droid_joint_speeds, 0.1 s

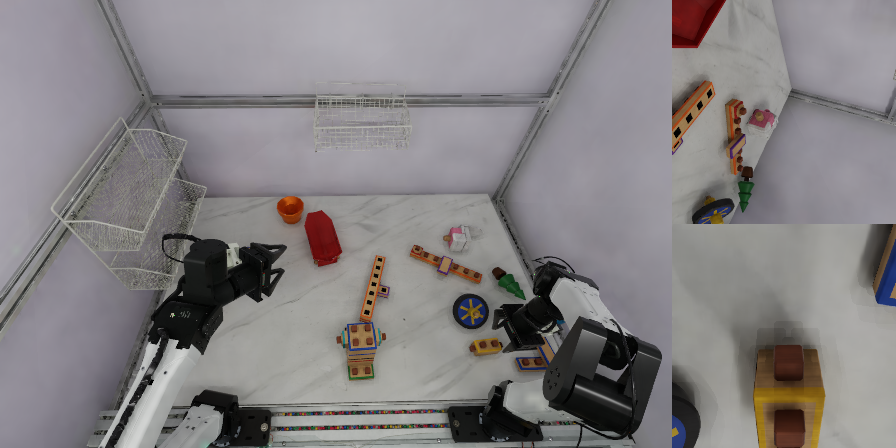R joints -28 80 48 -65 -10 55, 176 -363 69, -3 21 -98, -99 -11 1, 55. L joints -11 49 50 -28 26 -86, 273 174 287, 70 -59 -41, 40 -16 90, 55. Camera -127 62 878, 65 -1 -76, -2 -100 0

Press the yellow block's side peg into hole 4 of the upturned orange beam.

[0.00, 0.00, -0.01, 0.00, 0.00, 0.00, 0.41, 0.00, 0.00, 0.00, 0.00, 0.00, 0.00, 0.41]
